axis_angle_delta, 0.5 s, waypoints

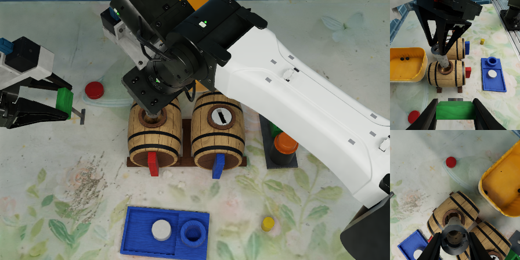R 361 77 204, 34 35 -87, 73 -69 1, 35. L 320 201 229, 6 -83 -55, -100 -1 -8, 44. Camera 11 4 730, 46 0 -89, 0 -100 0

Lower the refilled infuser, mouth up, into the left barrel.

right position: 0.1 0.2 -1.4; rotation: 0.83 -0.56 -0.01 1.3; gripper: 0.0
left rotation: -0.21 0.98 -0.02 0.1; gripper: 0.0
